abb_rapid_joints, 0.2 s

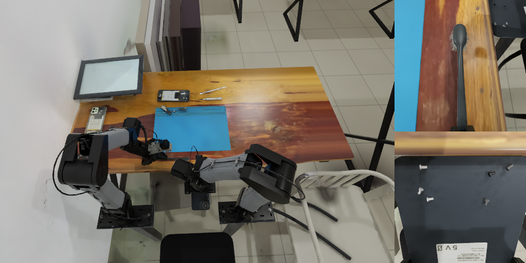R joints 64 83 32 -36 7 64, 107 -57 -5, 13 -1 -99, 0 -100 1, 73. L joints -6 93 40 -34 44 85, 228 89 38, -3 -70 -71, -100 4 1, 8. Camera -168 -43 890, 52 -1 -85, -4 -100 -1
T_ROB_R: MoveAbsJ [64.2,83.4,32.4,-36.1,7.2,64.2], vmax, fine, tool0;
T_ROB_R: g_MoveTo 73.1;
T_ROB_L: MoveAbsJ [-5.6,92.8,40.4,-34.4,44.3,85.1], vmax, fine, tool0;
T_ROB_L: g_MoveTo 7.7;

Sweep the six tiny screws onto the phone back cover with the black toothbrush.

T_ROB_R: MoveAbsJ [64.8,82.6,31.3,-35.6,7.3,65.1], vmax, fine, tool0;
T_ROB_R: g_MoveTo 66.7;
T_ROB_L: MoveAbsJ [-5.5,93.6,40.0,-33.3,44.4,85.0], vmax, fine, tool0;
T_ROB_L: g_MoveTo 0.8;
